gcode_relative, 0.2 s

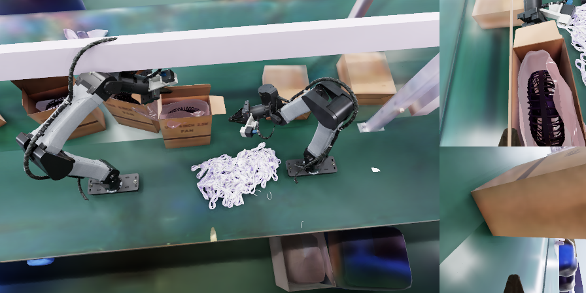R 215 -94 87, 1 94 -35, 31 33 89, 0. L 220 124 312, 22 -68 -70, -96 -3 -27, 2. Camera -306 -7 1048, 39 -3 -92, -9 -100 -1

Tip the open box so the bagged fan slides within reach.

T1 G91 G1 X1.4 Y1.5 Z-5.4 A0.1 B-1.8 C0.7 S0.0
T2 G91 G1 X8.4 Y1.0 Z-0.2 A-0.3 B-0.7 C-0.2 S0.0
